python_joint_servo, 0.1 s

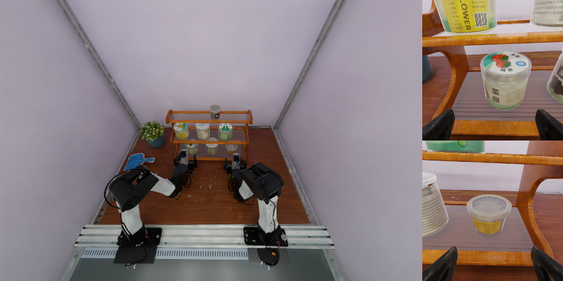R joints 30 116 23 84 28 3, 397 -188 59, 99 -2 -12, -2 -100 3, 91. L joints -39 111 36 65 -37 -6, 407 107 86, 99 -2 -15, -2 -100 -2, 91. Camera -51 -62 780, 64 2 -77, 0 -100 -2
right.servo_j([0.522, 2.020, 0.409, 1.473, 0.493, 0.044])
right.gripper.move(0.091)
left.servo_j([-0.673, 1.943, 0.624, 1.136, -0.649, -0.098])
left.gripper.move(0.091)

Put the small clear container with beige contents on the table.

right.servo_j([0.547, 2.042, 0.431, 1.502, 0.527, 0.048])
left.servo_j([-0.689, 1.968, 0.664, 1.115, -0.667, -0.110])
